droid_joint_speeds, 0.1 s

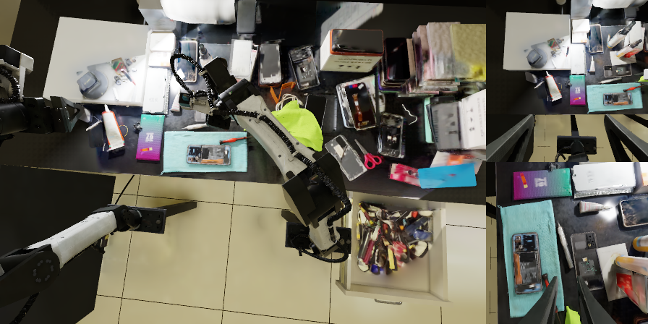R joints 40 125 106 -49 -21 -42, 351 66 111, 4 50 -86, 100 -6 1, 27. L joints 13 76 98 -84 6 11, 272 357 324, 49 1 -87, 1 -100 0, 94. Camera 134 -83 759, 13 6 -99, 9 -99 -4

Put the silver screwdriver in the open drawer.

[0.09, 0.60, 0.83, -0.33, -0.10, -0.27, 0.73, 0.00, 0.00, 0.00, 0.00, 0.00, 0.00, 0.00]
